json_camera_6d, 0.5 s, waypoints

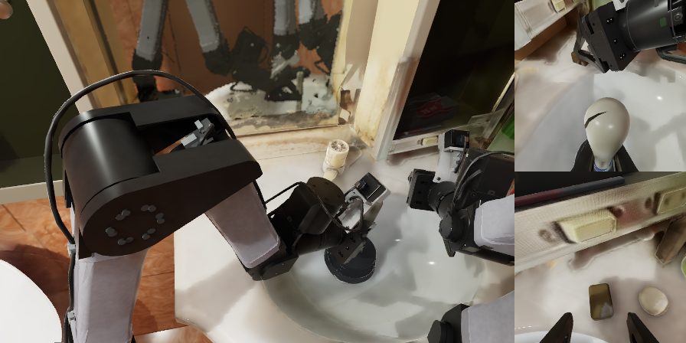R 341 17 642, 15 -29 94, 98 13 -12, 50. L 198 92 581, 82 -4 57, 45 67 -60, 17. Camera 543, 0 -67 -74
{"right": {"position": [0.341, 0.017, 0.642], "rotation": [0.084, -0.949, -0.305, 0.985, 0.126, -0.120], "gripper": 0.050}, "left": {"position": [0.198, 0.092, 0.581], "rotation": [0.353, -0.744, -0.567, 0.446, 0.666, -0.598], "gripper": 0.017}}

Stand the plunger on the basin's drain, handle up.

{"right": {"position": [0.345, 0.000, 0.664], "rotation": [0.037, -0.924, -0.381, 0.995, 0.071, -0.074], "gripper": 0.051}, "left": {"position": [0.202, 0.099, 0.591], "rotation": [0.325, -0.748, -0.580, 0.446, 0.661, -0.603], "gripper": 0.000}}
